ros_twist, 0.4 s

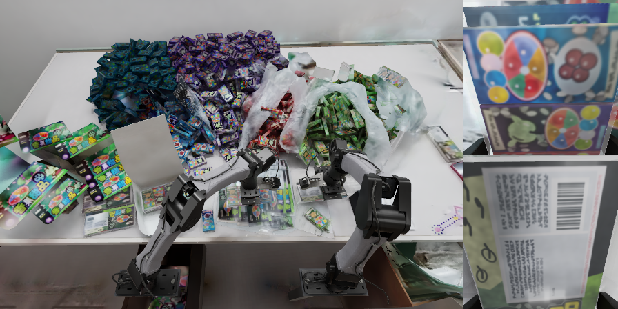R 330 -336 24, 5 5 -100, 99 10 5, 91. L 307 -43 37, 1 -4 -100, -100 -7 -1, 91. Camera -96 4 917, 56 2 -83, 0 -100 -3

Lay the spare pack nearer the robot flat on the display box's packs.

right_twist: {linear: {x: -0.003, y: -0.001, z: 0.000}, angular: {x: 0.00, y: 0.00, z: 0.00}}
right_gripper: {position: 0.092}
left_twist: {linear: {x: 0.002, y: 0.000, z: 0.007}, angular: {x: -0.01, y: -0.01, z: 0.00}}
left_gripper: {position: 0.092}
